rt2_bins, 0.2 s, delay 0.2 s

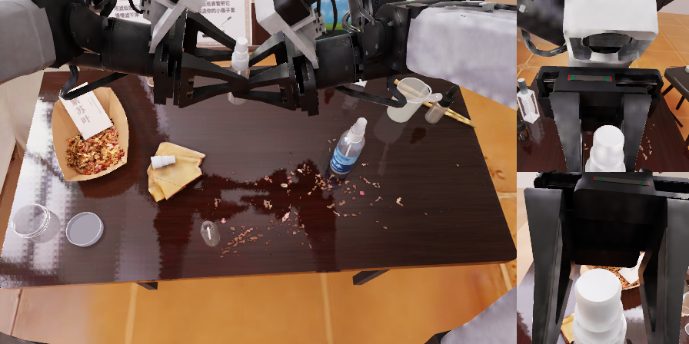R 344 7 189, -5 97 -22, 100 5 -2, 24. L 347 13 214, -2 -97 -22, -100 0 8, 48. Camera 49 -2 551, 42 -2 -91, -3 -100 2

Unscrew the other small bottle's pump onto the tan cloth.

0 128 128 127 127 128 128 218 128 128 127 128 129 128 159
